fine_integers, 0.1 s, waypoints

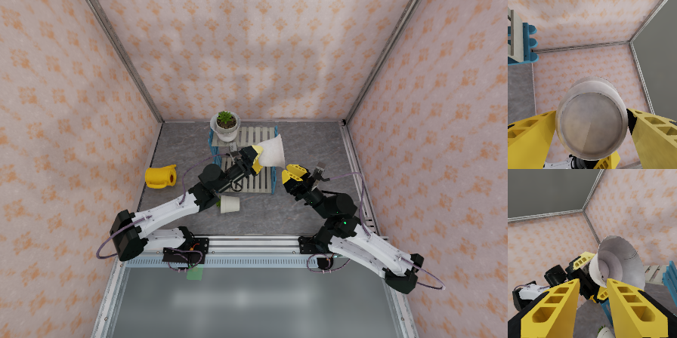R 164 -112 404, 63 70 34, 76 -47 -44, 36. L 237 -26 385, 56 -81 19, -16 12 98, 85. Camera -160 -4 985, 50 0 -87, 0 -100 -1
16411,-11233,40395,-13623,-2440,-15620,3582,23742,-2625,38473,13515,3702,5609,8476

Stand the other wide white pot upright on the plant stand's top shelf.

16302,-11722,41365,-13069,-2183,-15859,3628,23325,-2323,39240,13376,3533,5700,7376
